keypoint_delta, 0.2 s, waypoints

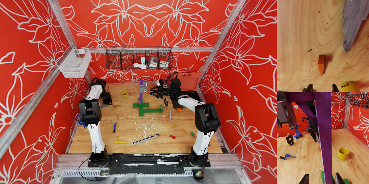R 92 651 562, -98 12 14, 15 7 99, 34. L -251 806 569, 23 97 9, -33 -1 94, 27. Camera 881, -1 76 65, 100 1 0

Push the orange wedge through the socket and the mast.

R500502500501500504499500496 L505515500502500496498500504
